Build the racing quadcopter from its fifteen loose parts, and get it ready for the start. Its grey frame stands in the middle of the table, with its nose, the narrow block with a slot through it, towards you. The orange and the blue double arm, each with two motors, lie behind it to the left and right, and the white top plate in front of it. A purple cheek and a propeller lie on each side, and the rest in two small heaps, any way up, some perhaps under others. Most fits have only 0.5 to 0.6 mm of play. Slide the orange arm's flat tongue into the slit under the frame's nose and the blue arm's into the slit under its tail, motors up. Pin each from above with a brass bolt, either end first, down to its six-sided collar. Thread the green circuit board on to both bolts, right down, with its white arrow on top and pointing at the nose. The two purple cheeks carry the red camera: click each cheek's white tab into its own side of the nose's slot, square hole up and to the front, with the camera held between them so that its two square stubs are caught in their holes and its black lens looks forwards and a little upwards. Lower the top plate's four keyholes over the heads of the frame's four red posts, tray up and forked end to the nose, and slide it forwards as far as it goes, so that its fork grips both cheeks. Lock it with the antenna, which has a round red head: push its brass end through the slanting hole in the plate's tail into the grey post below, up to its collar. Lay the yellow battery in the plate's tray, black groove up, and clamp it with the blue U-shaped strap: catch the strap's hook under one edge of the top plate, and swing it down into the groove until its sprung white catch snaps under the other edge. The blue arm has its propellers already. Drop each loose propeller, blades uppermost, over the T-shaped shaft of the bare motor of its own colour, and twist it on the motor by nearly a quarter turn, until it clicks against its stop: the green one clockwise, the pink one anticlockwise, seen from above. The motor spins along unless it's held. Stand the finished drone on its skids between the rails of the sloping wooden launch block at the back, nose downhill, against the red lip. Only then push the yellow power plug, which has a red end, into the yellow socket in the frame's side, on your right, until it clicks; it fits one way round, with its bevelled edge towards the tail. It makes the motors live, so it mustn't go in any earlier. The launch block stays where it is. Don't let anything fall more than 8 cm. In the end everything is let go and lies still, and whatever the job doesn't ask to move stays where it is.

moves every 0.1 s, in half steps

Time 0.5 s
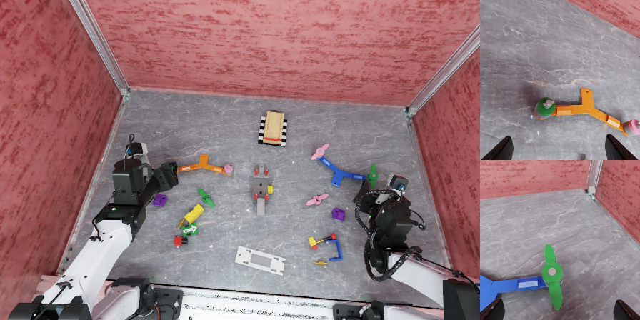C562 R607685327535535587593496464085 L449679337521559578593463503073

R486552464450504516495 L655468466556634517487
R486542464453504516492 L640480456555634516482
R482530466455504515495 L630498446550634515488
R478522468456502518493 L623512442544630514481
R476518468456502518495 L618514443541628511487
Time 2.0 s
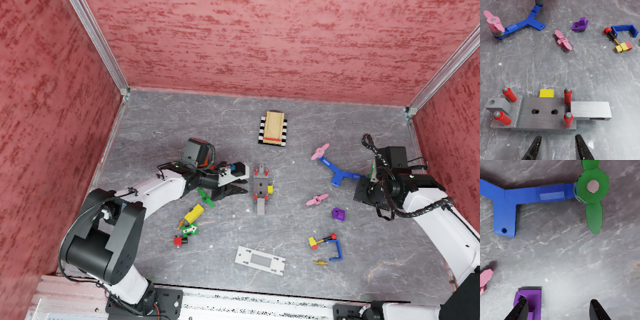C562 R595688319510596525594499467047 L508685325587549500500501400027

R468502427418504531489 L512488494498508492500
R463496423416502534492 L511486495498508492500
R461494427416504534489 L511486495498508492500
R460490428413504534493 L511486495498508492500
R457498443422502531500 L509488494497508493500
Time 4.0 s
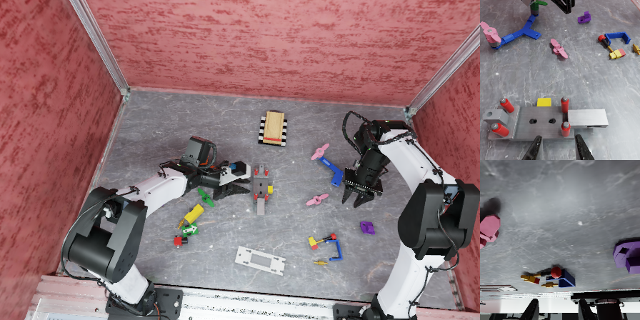C562 R583690314483589458594501465032 L510683324589545497496501400027

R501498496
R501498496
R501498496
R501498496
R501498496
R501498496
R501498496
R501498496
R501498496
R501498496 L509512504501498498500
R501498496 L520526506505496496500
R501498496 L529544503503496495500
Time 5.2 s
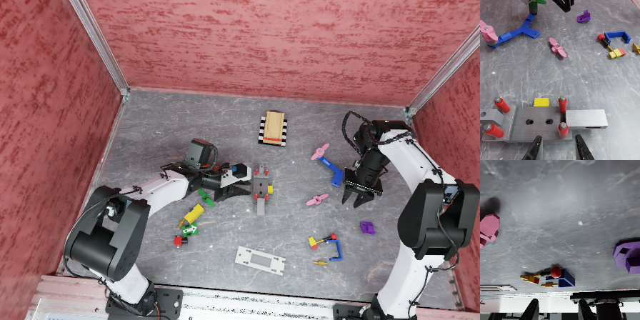C562 R583691313483589458594501466032 L511686323589545496496500400027

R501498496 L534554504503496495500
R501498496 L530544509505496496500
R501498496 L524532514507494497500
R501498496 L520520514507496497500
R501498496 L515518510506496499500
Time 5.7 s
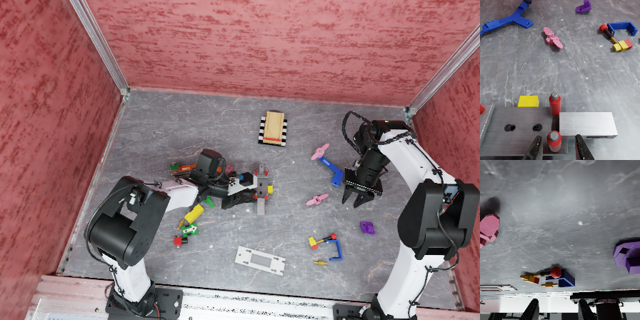C562 R583691313483589458594501466032 L516696321590544496496498400027

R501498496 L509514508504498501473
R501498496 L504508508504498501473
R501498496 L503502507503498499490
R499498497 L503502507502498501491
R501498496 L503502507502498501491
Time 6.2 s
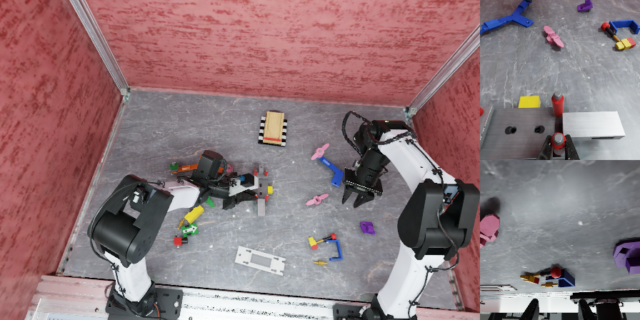C562 R583691313483589458594501466032 L516697321590544496496499400011

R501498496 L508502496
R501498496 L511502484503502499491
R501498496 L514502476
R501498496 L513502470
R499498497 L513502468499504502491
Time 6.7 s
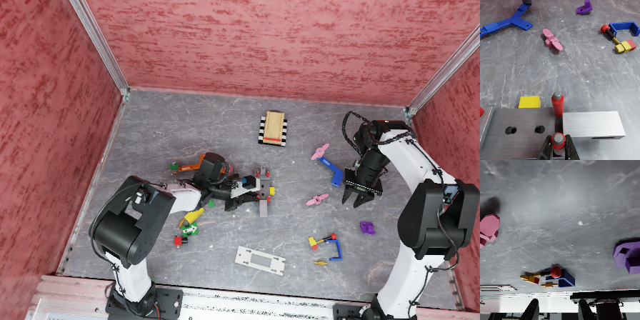C562 R583691313483589458594501466032 L518697320590543497497501400011

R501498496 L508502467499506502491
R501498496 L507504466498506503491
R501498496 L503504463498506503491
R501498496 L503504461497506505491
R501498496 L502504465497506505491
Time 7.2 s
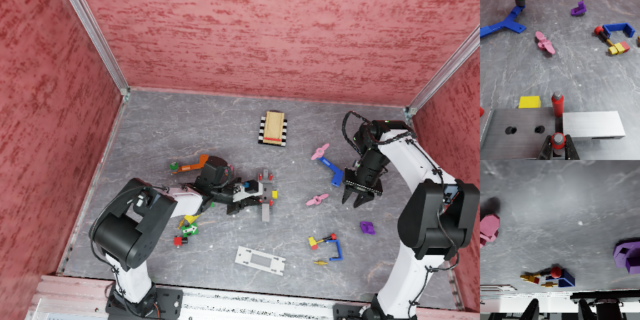C562 R583691313483589458594501466032 L520697317590542496495501400011

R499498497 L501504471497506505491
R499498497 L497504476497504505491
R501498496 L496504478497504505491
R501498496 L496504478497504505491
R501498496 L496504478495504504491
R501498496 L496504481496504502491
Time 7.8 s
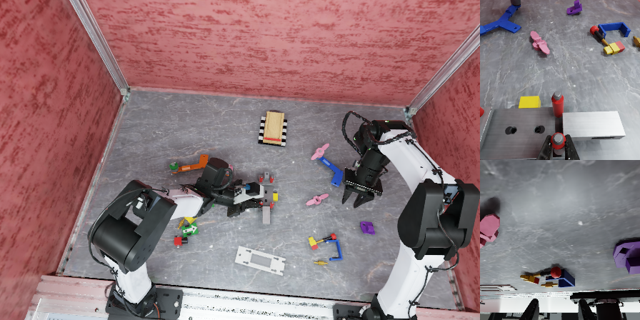C562 R583691313483589458594501466032 L520697315590543495494501400011

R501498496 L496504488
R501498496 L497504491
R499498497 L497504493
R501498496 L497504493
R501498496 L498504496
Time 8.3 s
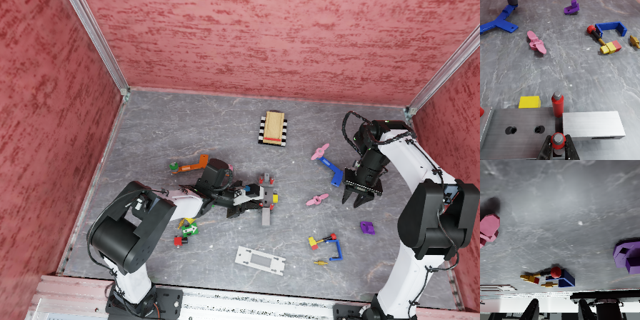C562 R583691313483589458594501466032 L520697314590543494493501400011

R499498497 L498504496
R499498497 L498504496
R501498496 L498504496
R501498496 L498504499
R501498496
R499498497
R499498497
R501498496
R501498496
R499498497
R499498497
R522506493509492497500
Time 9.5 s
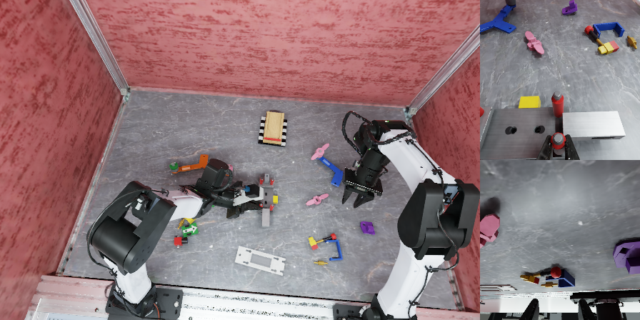C562 R583691313484589458594501466032 L520697314590543493492500400011

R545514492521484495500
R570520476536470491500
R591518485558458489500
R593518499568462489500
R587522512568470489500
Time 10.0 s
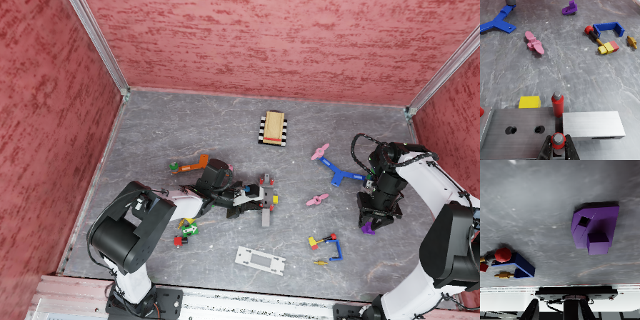C562 R594691295491590458598501481032 L520697314590543493492500400011

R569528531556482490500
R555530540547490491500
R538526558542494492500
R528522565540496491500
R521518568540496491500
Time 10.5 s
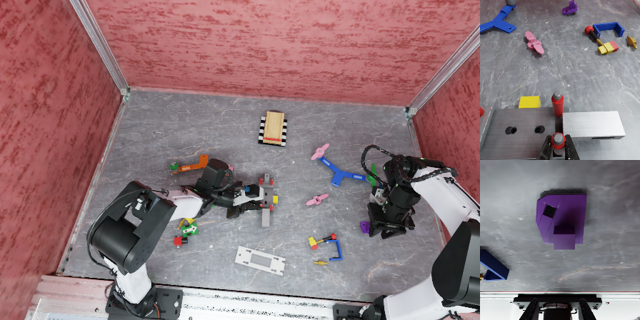C562 R599692290493593463599501486032 L520697314590543493492500400011

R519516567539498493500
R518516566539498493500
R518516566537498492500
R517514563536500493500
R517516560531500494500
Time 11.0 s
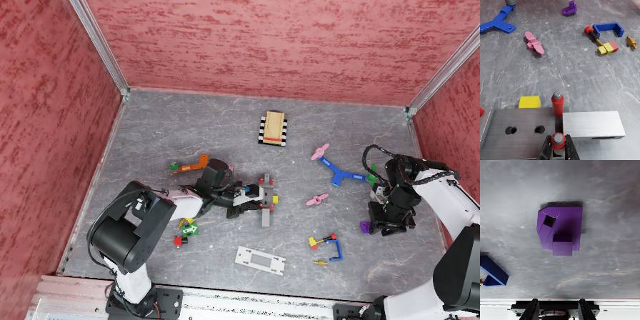C562 R600692293495595469599501487032 L520697314590543493492500400011

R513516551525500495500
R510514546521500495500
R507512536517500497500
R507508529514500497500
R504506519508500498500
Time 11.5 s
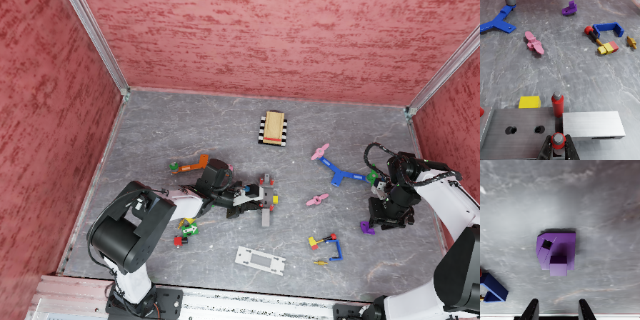C562 R602694298497597477599501487032 L520697314590543493492500400011

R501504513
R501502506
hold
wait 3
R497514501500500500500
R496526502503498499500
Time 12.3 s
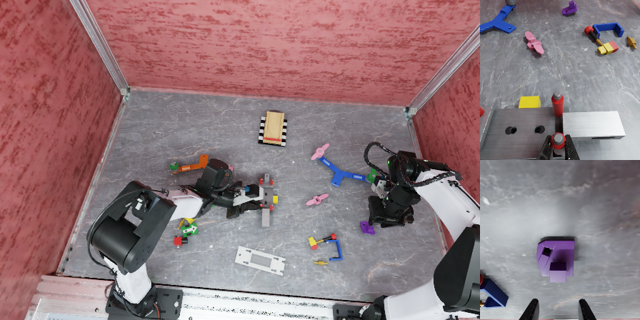C562 R602695299497598480599500487032 L520697314590543493492500400011

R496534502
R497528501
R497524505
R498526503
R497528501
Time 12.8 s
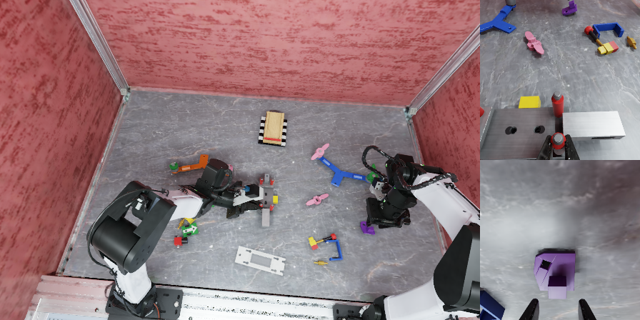C562 R602699299497598481599500487032 L520697314590543493492500400011

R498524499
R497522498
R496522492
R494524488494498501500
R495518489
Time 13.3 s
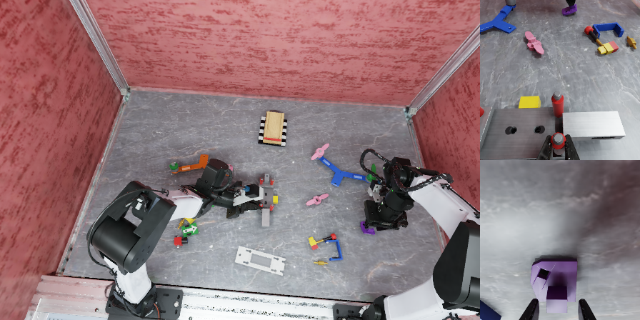C562 R602701298497598481599500487032 L520697314590543493492500400011

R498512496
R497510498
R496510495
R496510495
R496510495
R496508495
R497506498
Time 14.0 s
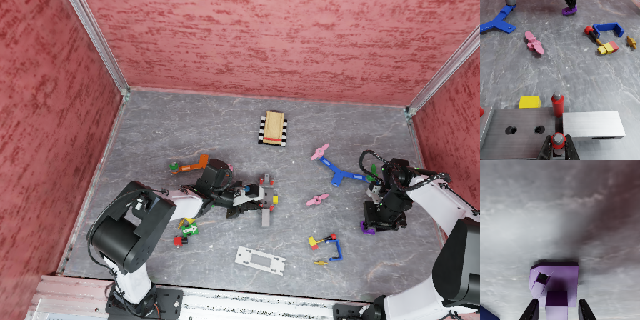C562 R602703298497598479599500487032 L520697314590543493492500400011

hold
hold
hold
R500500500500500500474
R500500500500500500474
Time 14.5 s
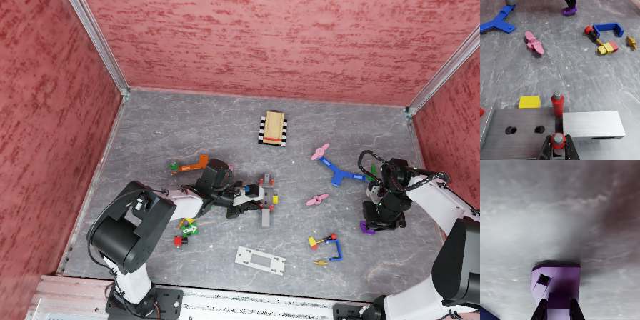C562 R601703298497598479599500488017 L520697314590543493492500400011

R500500500500500500488
R500500500500500500492
R500500500500500500492
R500500500500500500492
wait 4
R501478496499498502490
R501458491497494501490
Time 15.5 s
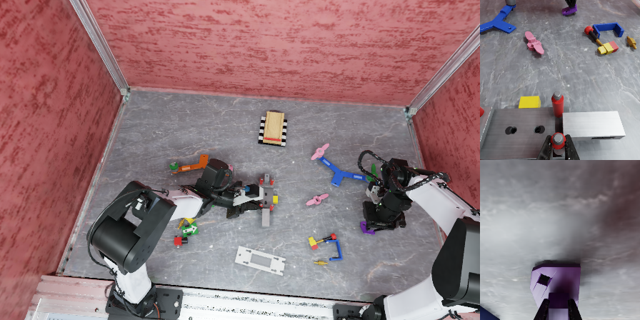C562 R601703298497598479599501489015 L520697314590543493492500400011

R502444501497468501490
R503434517503440499490
R497444537506398499490
R492458543506368499490
R485472546503350499490
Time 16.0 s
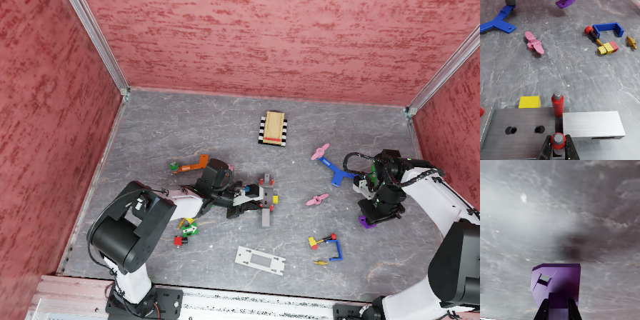C562 R599697301507598480593501538015 L520697314590543493492500400011

R486480549503344499490
R484484552506348499490
R482486553508354498490
R482488546509370497490
R483490539509386497490
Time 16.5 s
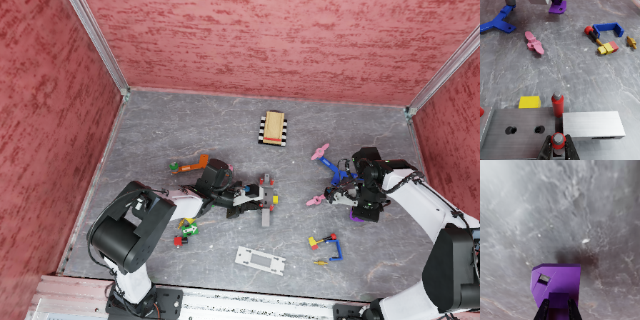C562 R594698307519598492529502596015 L520697314590543493492500400011

R483492539509412497490
R483494542511432498490
R486502531508456498490
R490510518504472498490
R496508509502484497490
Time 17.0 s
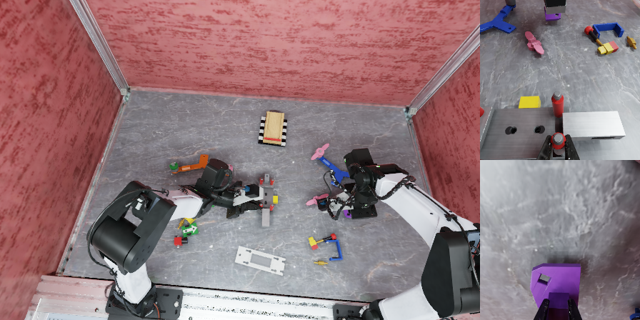C562 R591700311520598501493500600015 L520697314590543493492500400011

R500504507501492498490
R503500507
R503498507
R504496505
R504496505
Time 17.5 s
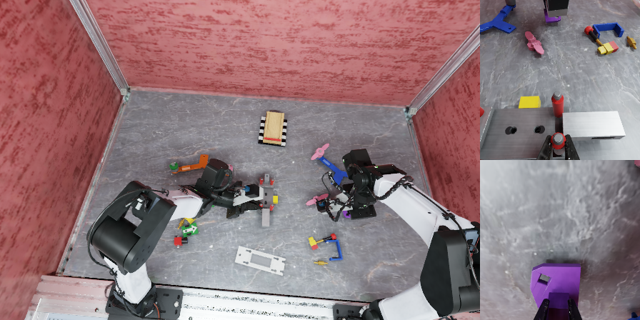C562 R591700311521598501490501600015 L520697314590543493492500400011

R504496505
R504496505
R502496504
R501496506
R499498504
R499496504
R499498504
R499498504
R501498503
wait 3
R499506502501498498490
R499510502
R500512500
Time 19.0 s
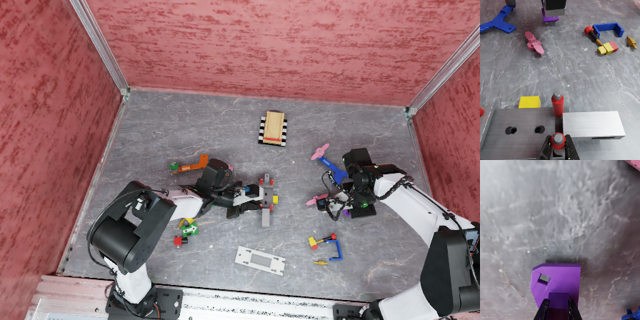C562 R591700313521598503490499599015 L520697314590543493492500400011

R501518496
R500524493498498496490
R501522488
R500518486
R499514487
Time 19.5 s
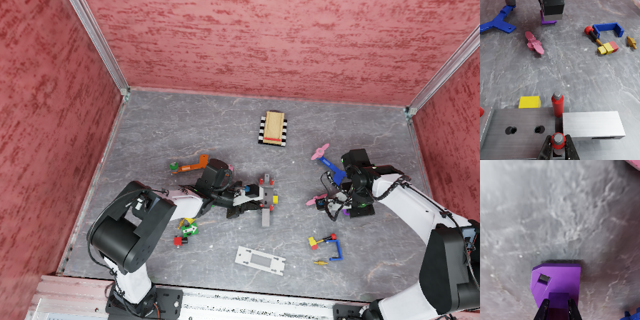C562 R592701314522597505490498599015 L520697314590543493492500400011

R499512487
R499512487
R499512484
R499510487
R500508490
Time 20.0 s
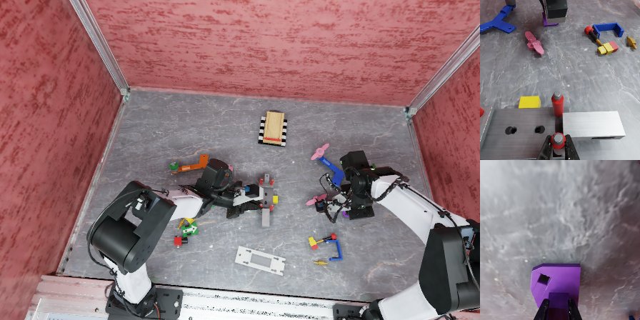C562 R591703312523597503489499599015 L520697314590543493492500400011

R501504496
hold
hold
R501502498500500500517
R501502498500500500517
R501500498500500500514
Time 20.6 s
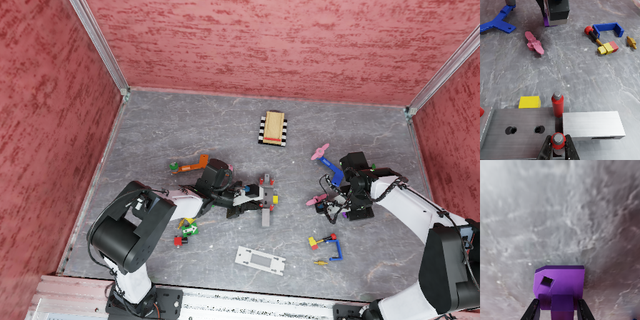C562 R592703311523597503489500599030 L520697314590543493492500400011

R501496503
R499496504
R499496504
R498480499499500502500
R497464493497502501500
R505442496500506493500
R512424501505510486500
R515428503509512472500
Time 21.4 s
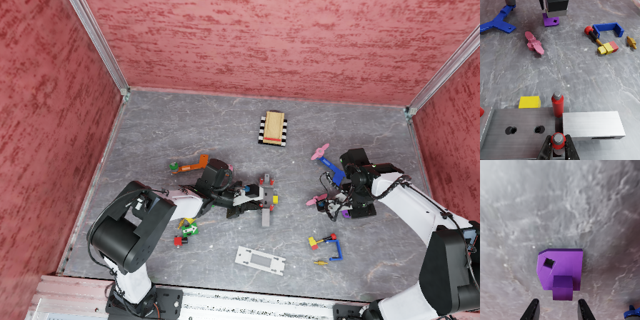C562 R592698312527596502490501600031 L520697314590543493492500400011

R516440499511512459500
R503466492508508454500
R493484493505504455500
R491496496502502465500
R494502498499500473500
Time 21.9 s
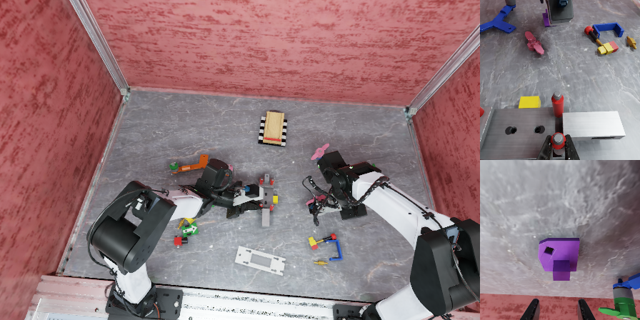C562 R589695311547588505488500599031 L520697314590543493492500400011

R503496499501504484500
R506490502502504490500
R506488502502504494500
R504490501501504496500
R504490498
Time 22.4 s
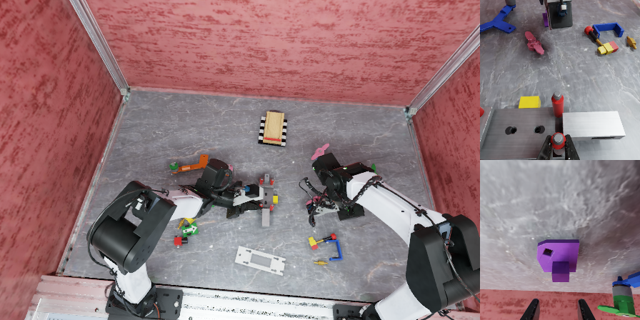C562 R589695312551586506489500599031 L520697314590543493492500400011

R504492498
R504494498
R503496499
hold
hold
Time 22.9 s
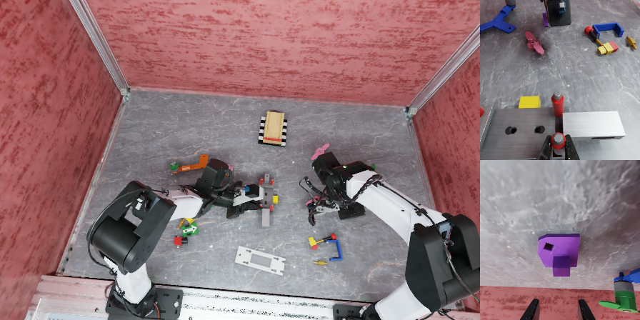C562 R590694311553585505490500600031 L520697314590543493492500400011

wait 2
R503512502
R507524507502498501500
R507522507
R509526504
R512526501
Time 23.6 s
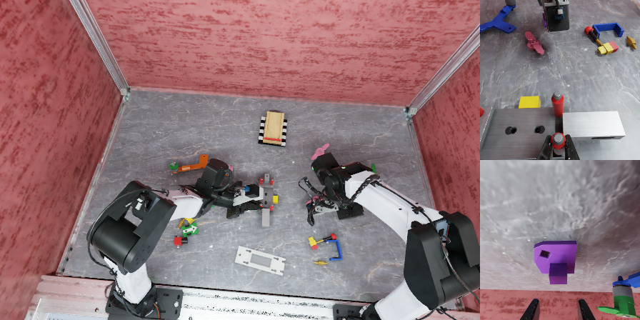C562 R590697312552585506490499599031 L520697314590543493492500400011

R511524498
R510518500
R509518504
R509522504
R512524504
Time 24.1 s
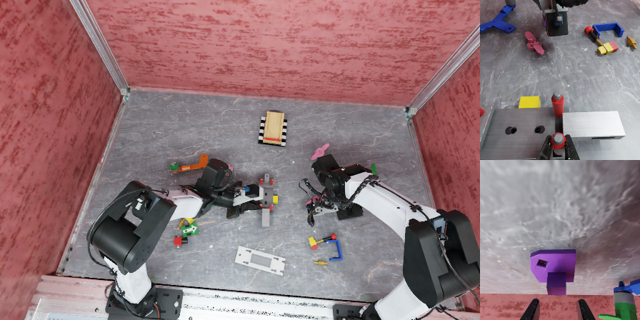C562 R590699313552585506490499599031 L520697314590543493492500400011

R513526499
R514526497
R512524496
R511520498
R508514498
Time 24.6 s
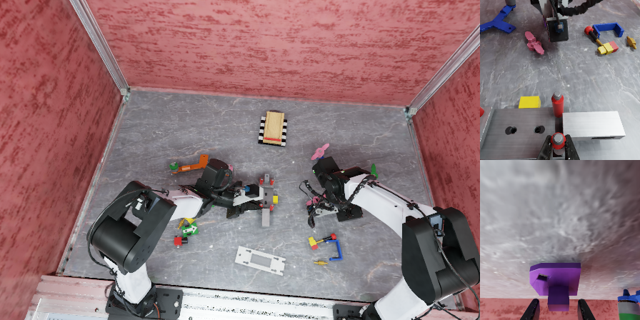C562 R591702312552585506490499599031 L520697314590543493492500400011

R507510500
R508510498
R508510498
R508510498
R507508497
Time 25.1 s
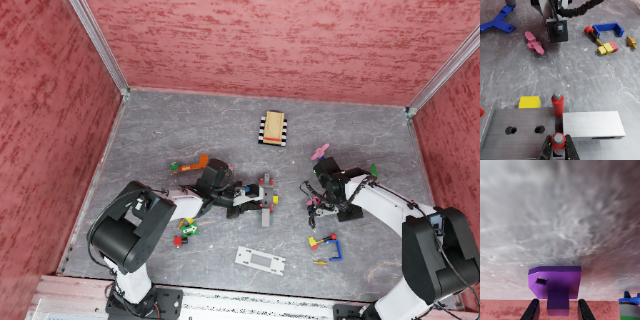C562 R592702312552585506490499599031 L520697314590543493492500400011

R503504499
hold
hold
hold
hold
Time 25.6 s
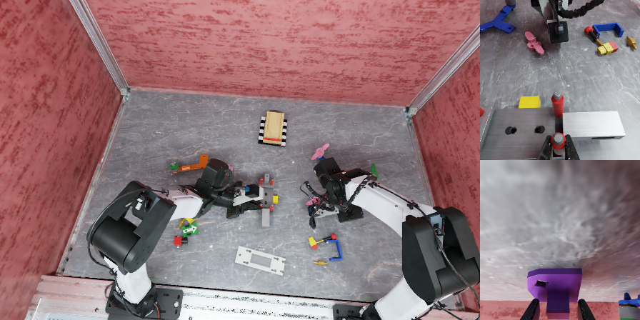C562 R592703312552585506489499599031 L520697314590543493492500400011

R501500498499500502475
R501500498499500502475
R501500498500500500487
R498500499500500500492
R498500499500500500492
R498500499500500500492
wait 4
R498480492494500501490
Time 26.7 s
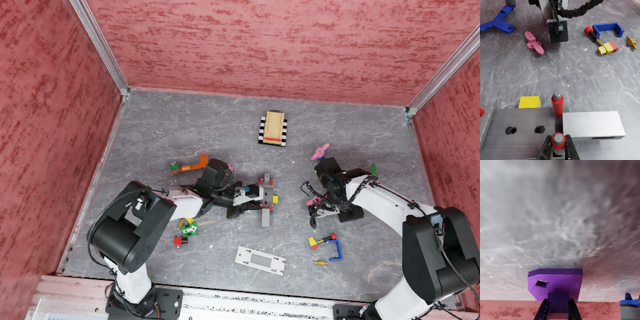C562 R592703312552585506489500599015 L520697314590543493492500400011

R500462483492502502490
R470442479489502519490
R438424481491502538490
R395418493500502570490
R365422494504502593490
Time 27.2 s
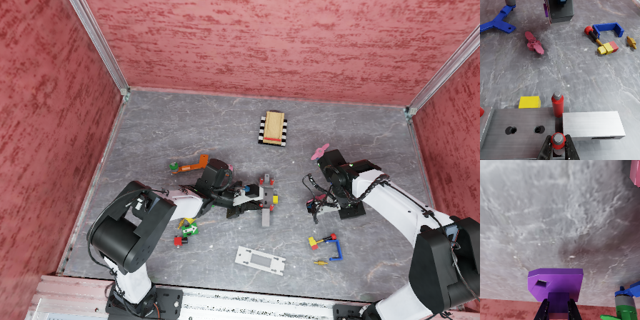C562 R585694311537593503490501600015 L520697314590543493492500400011

R363438490503500604490
R370448490501498608490
R382456494502498609490
R392454501505500608490
R396456506510498609490
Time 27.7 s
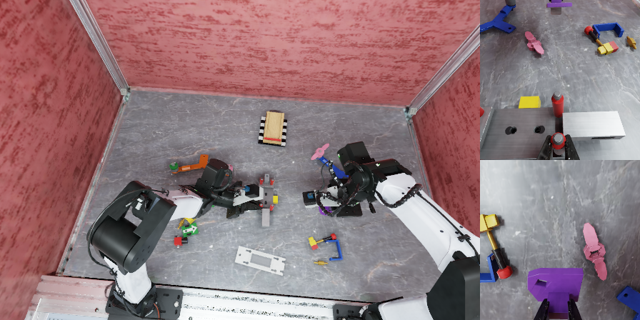C562 R568688309481598503495496600015 L520697314590543493492500400011

R396452510514498610490
R401450516517498609490
R406446520520500609490
R413450520520500601490
R420454517519502596490
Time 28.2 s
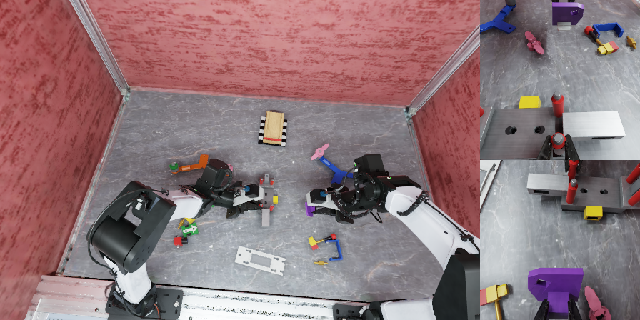C562 R555689307433574505502495600015 L520697314590543493492500400011

R424458515517500585490
R429462511512500577490
R435466513511500568490
R440468512509500560490
R446468511510498553490
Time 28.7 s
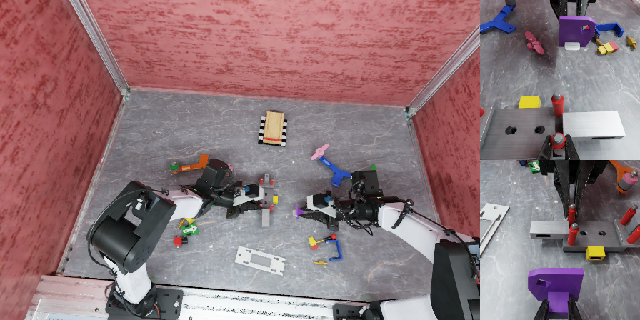C562 R546691306413548510508495600015 L520697314590543493492500400011

R446464511511496547490
R450466509512494542490
R454466507511494537490
R457468506510494534490
R458470505512494532490
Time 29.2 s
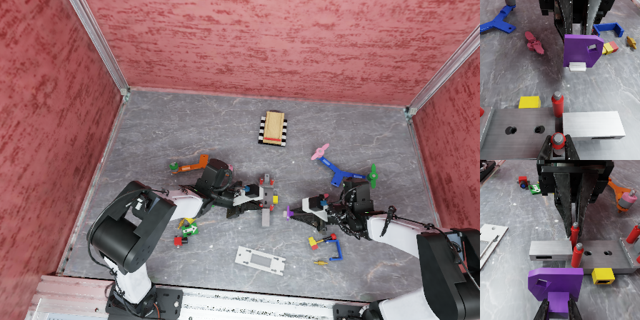C562 R540693305407535512511496599015 L520697314590543493492500400011

R458476500512492528490
R460480499512492525490
R462486495511490522490
R466494493511488520490
R474506489506488516490
